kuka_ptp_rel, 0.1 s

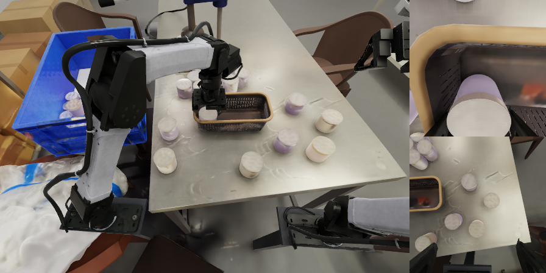R joints -13 77 98 -84 -7 -11, 274 -344 313, 47 1 -88, 0 -100 -1, 92. L joints -40 130 111 -71 -5 -46, 349 29 64, 7 6 -100, 12 -99 -5, 66. Camera -80 -1 562, 55 6 -83, 6 -100 -3

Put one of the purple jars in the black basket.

L: PTP_REL {A1 0.02, A2 -0.08, A3 -0.79, A4 0.76, A5 0.00, A6 0.03}
L: GRIP(55.4)
